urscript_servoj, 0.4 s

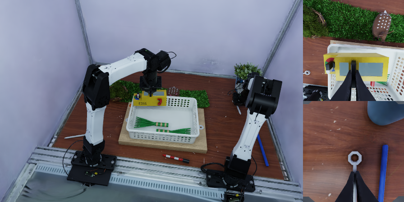R joints -14 118 81 -31 -7 -17, 458 -396 34, 39 2 -92, 8 -100 1, 8. L joints -39 105 100 -74 -11 -46, 315 92 189, 28 3 -96, 14 -99 1, 10. Camera -440 -13 882, 70 9 -71, 15 -99 1
servoj([-0.2384, 2.0661, 1.4199, -0.5346, -0.1228, -0.2916]) # right
rq_move(234) # right
servoj([-0.6821, 1.8293, 1.7526, -1.2993, -0.2002, -0.8028]) # left
rq_move(228) # left

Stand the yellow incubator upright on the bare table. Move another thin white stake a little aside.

servoj([-0.2742, 2.1573, 1.6584, -0.8633, -0.3387, -0.9413]) # right
rq_move(255) # right
servoj([-0.3835, 1.5351, 1.6046, -1.4181, -0.2142, -0.7321]) # left
rq_move(255) # left
